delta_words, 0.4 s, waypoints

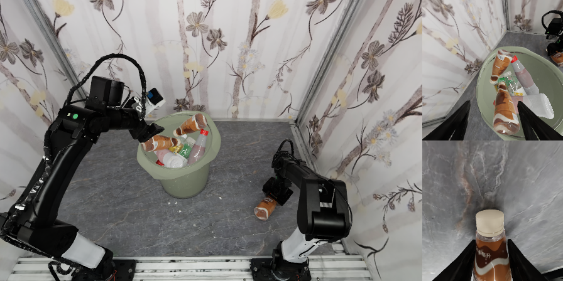R 283 845 389, 0 100 -2, 72 -2 -70, 47. L -172 482 488, 50 62 61, 55 31 -77, 73. Camera 869, 2 77 64, 100 -2 0

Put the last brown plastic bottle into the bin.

R left 16 up 92 near 6 ccw 4 tipleft 4 close 46 L left 7 down 17 near 2 tipnear 3 ccw 2 tipleft 2 open 1
